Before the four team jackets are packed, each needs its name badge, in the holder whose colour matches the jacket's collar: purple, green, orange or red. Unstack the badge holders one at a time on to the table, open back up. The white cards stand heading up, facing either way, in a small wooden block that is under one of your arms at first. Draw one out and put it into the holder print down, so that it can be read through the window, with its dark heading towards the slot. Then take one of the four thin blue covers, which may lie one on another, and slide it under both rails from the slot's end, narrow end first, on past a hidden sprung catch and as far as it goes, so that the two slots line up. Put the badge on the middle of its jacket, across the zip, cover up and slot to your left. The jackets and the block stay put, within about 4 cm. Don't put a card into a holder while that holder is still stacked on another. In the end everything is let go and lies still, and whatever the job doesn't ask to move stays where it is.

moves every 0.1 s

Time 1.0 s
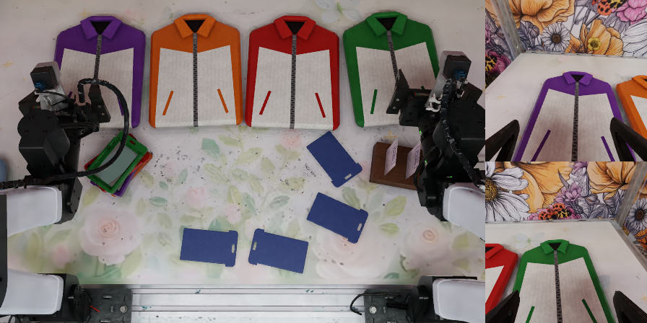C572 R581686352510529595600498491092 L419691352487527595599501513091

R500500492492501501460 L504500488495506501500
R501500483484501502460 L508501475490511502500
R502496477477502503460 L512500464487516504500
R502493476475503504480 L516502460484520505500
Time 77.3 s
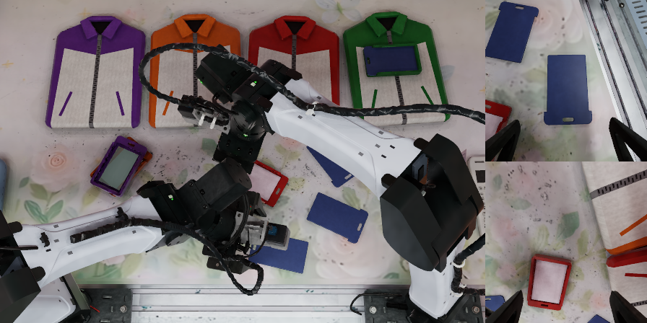C572 R495699323486599507533498594085 L505708280559580486476501403089

R506517483485513475500 L500504499
R511516482487511477500 L499505499
R514514483489509479500 L498505499
R516514483490508481500 L499503499
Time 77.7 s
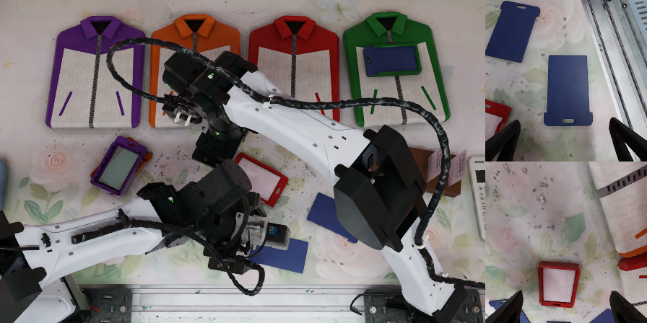C572 R492702322501600500542499591085 L505708280559580487478501402089

R517514483491506482500 L499502499
R515514484492506483500
R514514485492505484500
R514511486493504486500
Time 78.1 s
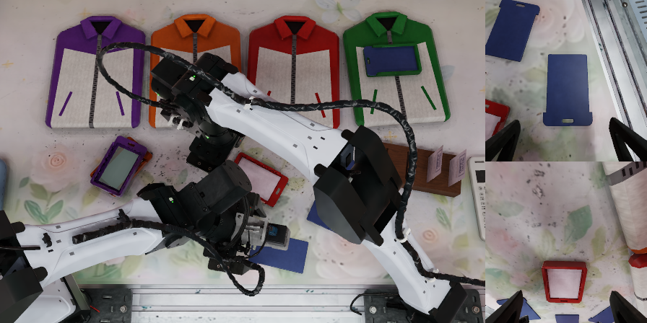C572 R492704320511599496547498588085 L505709279559580487478500402089

R515509488493502489500
R515506489494501491500
R514506491495500492500
R513506492495500493500
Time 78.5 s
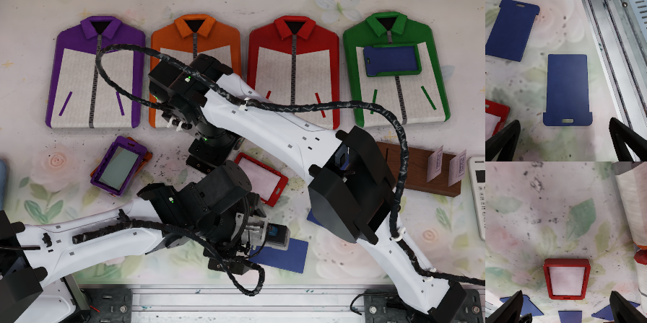C572 R493704318514599494549498587085 L505709279559580487478500402089

R512507493495500493500
R510506494496500495500
R507504496497500496500
R505501497
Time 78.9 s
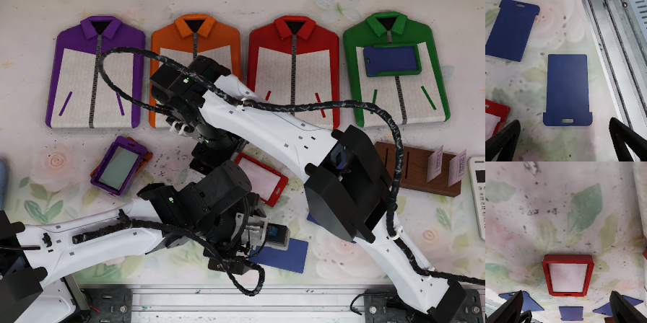C572 R495706317519598491549499587085 L505709279559580487478500402089

R503501498
hold
hold
hold
R501510500500500500505 L501506499
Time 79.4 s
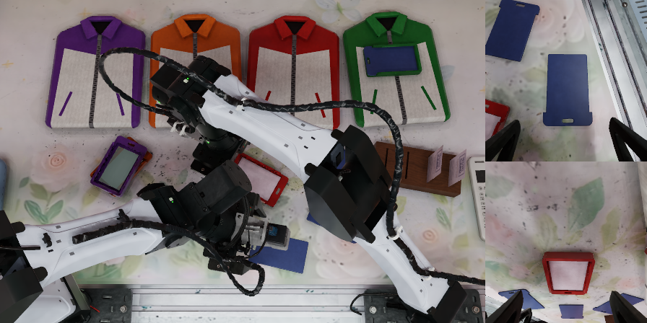C572 R496706316519598490549499587086 L505709279559580487478500402089

R501517499500500500505 L501511497500501500500
R501521499 L503514497
R498517502 L504510498
R495513504502500503500 L506505501502501498500
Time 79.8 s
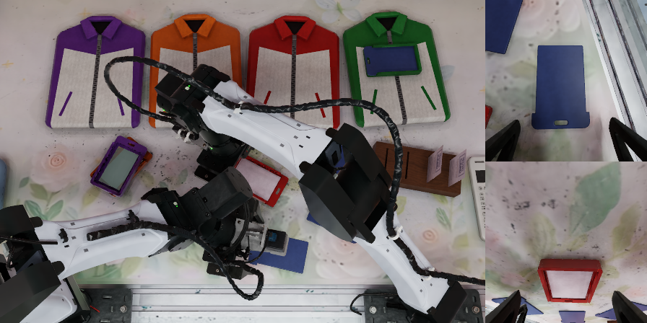C572 R497711315522597488549499587090 L504713278557581485477498403089

R495511504502500503500 L506503503502500497500
R496512503 L505503504502500498500
R497512503 L504504503
R497510502 L503503503
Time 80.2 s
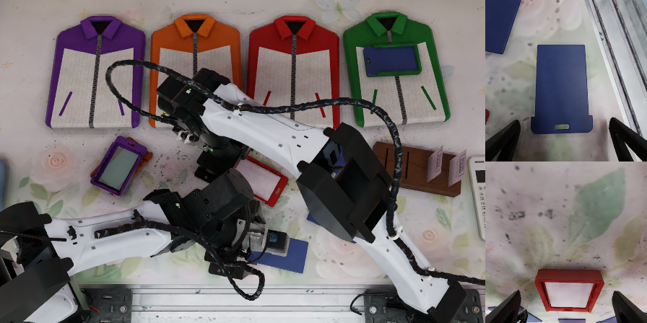C572 R497714316520597489549499587090 L505715278557581486477499403089

R497510502 L503503503
R497510502 L503503502
R497509502 L503502502
R498507501 L503500502
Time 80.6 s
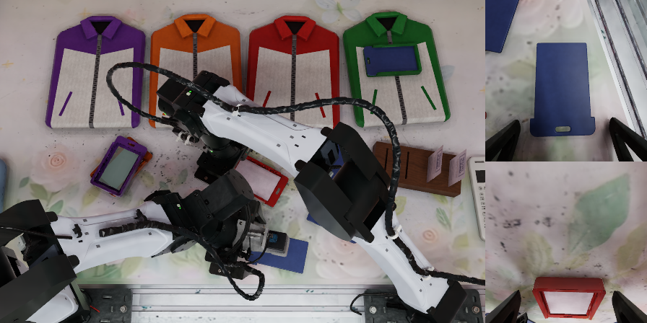C572 R497716316520597490549499587090 L505717278557581486477500403089

R498505501 L502499502
R499503501 L502499502
R498503501 L502499502
R499503501 L502499502
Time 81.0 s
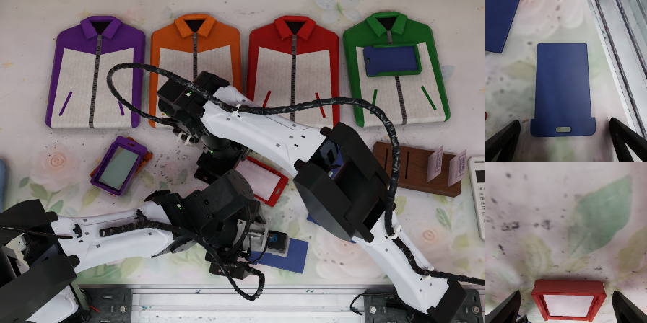C572 R496716316520597490549499587090 L505717278558580486477500403089

R499502501 L502499502
L501499501
hold
hold
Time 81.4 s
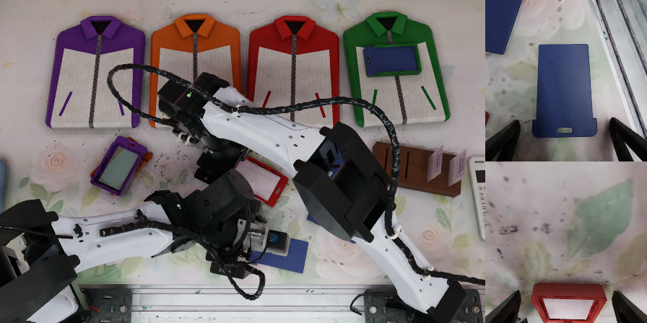C572 R496717316519598490549499587090 L505716278558580487477501403089

hold
hold
R500499500500500500466 L500500500500500500468
R500499500500500500466 L500500500500500500468
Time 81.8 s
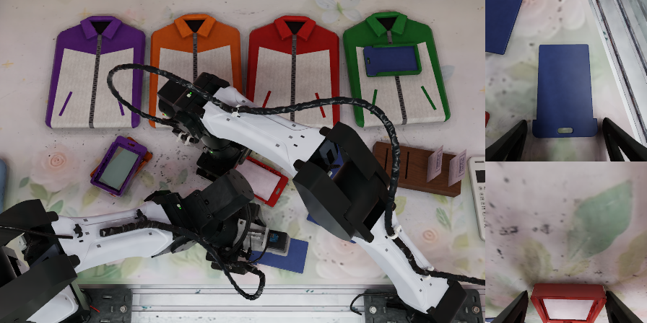C572 R496717316519598490549499587075 L505716278558580487477501403075

R500499500500500500482 L500500500500500500483
R500499500500500500491 L500500500500500499492
R500499500500500500491 L500500500500500500492
R500499500500500500491 L500500500500500500492
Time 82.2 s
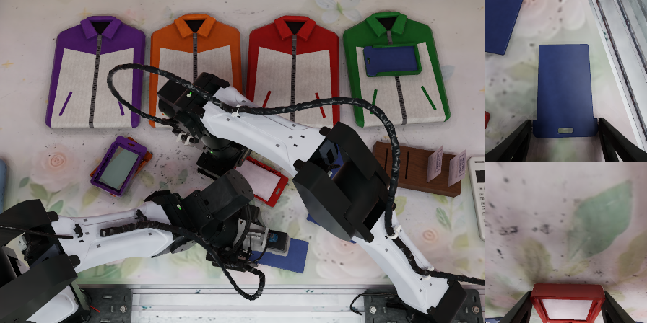C572 R496717316519598490549499587066 L506716278558580487477501403066

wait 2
R500493500
R500487500
R500477500 L500495500
R500467500 L500491500
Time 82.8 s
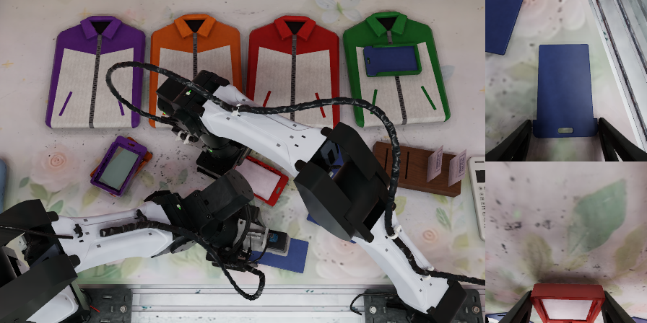C572 R496714316519598490549499587066 L505716278558580487477501403066

R511468503499506505490 L500480500
R523471505497511509490 L500470500
R534477508497516513490 L502472501
R536479516498520518490 L503479502
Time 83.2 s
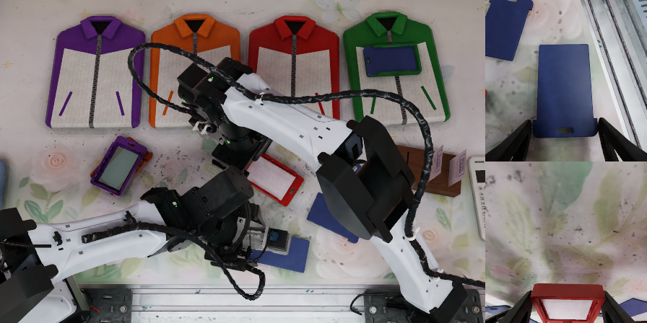C572 R506710316515597484558504582066 L505711278558580487477501403066

R532485519501520522490 L501490501
R527491519501519523490 L501494500
R511493514502513519490 L503493502
R495491511502529511490 L504492502
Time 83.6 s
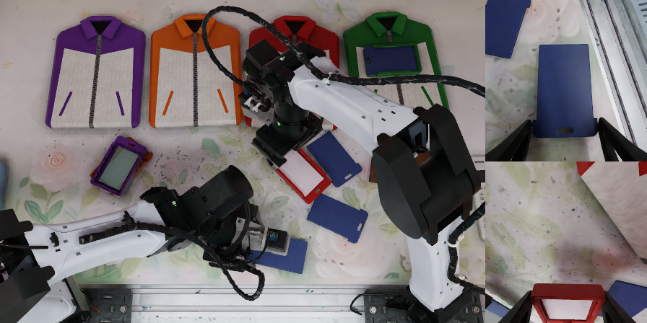C572 R519710321499598481573514567066 L505711278557581486477499403066

R486490508501548503490 L504492503
R485489501498565497490 L503493502
R489489499495575494490 L502495501
R491488499495579493490 L501497501
